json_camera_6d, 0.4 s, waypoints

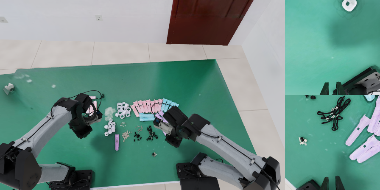R 133 207 780, -19 42 89, 52 -72 46, 11. L -289 198 800, -4 64 77, 72 55 -42, 12. Camera 900, 0 -52 -85
{"right": {"position": [0.133, 0.207, 0.780], "rotation": [-0.833, -0.548, 0.077, 0.518, -0.724, 0.456], "gripper": 0.011}, "left": {"position": [-0.289, 0.198, 0.800], "rotation": [0.694, -0.536, 0.480, 0.719, 0.554, -0.421], "gripper": 0.012}}

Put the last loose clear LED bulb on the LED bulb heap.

{"right": {"position": [0.106, 0.251, 0.802], "rotation": [-0.913, -0.403, 0.069, 0.385, -0.790, 0.478], "gripper": 0.012}, "left": {"position": [-0.303, 0.196, 0.772], "rotation": [0.667, -0.612, 0.425, 0.745, 0.557, -0.367], "gripper": 0.012}}
